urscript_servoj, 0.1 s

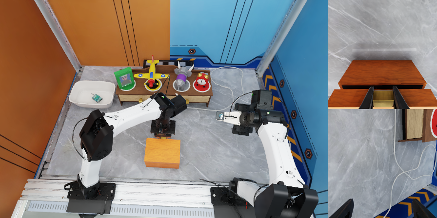R joints -7 66 58 -53 -11 -90, 283 -303 181, 49 14 -86, 87 -10 48, 79. L joints -52 116 98 -73 2 -50, 230 3 100, -5 0 -100, -3 -100 0, 27. Camera -134 -26 905, 54 4 -84, 4 -100 -2
servoj([-0.1203, 1.1606, 1.0149, -0.9175, -0.1930, -1.5656]) # right
rq_move(40) # right
servoj([-0.9087, 2.0171, 1.7081, -1.2814, 0.0429, -0.8691]) # left
rq_move(182) # left

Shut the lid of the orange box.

rq_move(39) # right
servoj([-0.9037, 2.0552, 1.7024, -1.2731, 0.0708, -0.8626]) # left
rq_move(189) # left
